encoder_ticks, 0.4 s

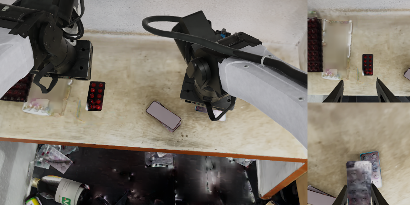R joints 30 103 68 -44 12 39, 330 -78 49, 27 -8 -96, -18 -98 3, 34. L joints -8 87 66 -49 -3 -8, 337 192 121, 36 1 -93, 1 -100 -1, 50. Camera 1 3 700, 43 4 -90, 8 -100 -1
2390,3216,2820,1547,2186,2495,34,1957,3034,2794,1495,2013,1962,50

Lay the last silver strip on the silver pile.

2329,3162,2737,1627,2149,2343,0,1957,3034,2794,1495,2013,1962,50
